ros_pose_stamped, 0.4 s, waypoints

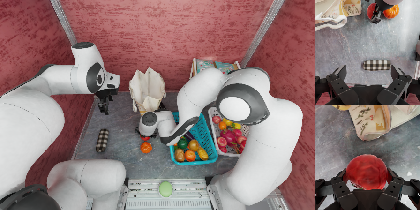R 310 136 41, 25 13 -96, -23 -95 -18, 69. L 333 309 318, 1 -1 -100, -100 -2 -1, 85. Camera -115 71 870, 64 -2 -77, -1 -100 1
right_pose: {position: {x: 0.3097, y: 0.1361, z: 0.0413}, orientation: {x: -0.982, y: 0.128, z: -0.116, w: 0.079}}
right_gripper: {position: 0.0691}
left_pose: {position: {x: 0.3327, y: 0.3086, z: 0.3178}, orientation: {x: -0.713, y: 0.701, z: -0.006, w: 0.002}}
left_gripper: {position: 0.0849}

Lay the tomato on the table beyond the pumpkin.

right_pose: {position: {x: 0.3106, y: 0.1381, z: 0.0402}, orientation: {x: -0.982, y: 0.129, z: -0.117, w: 0.080}}
right_gripper: {position: 0.0293}
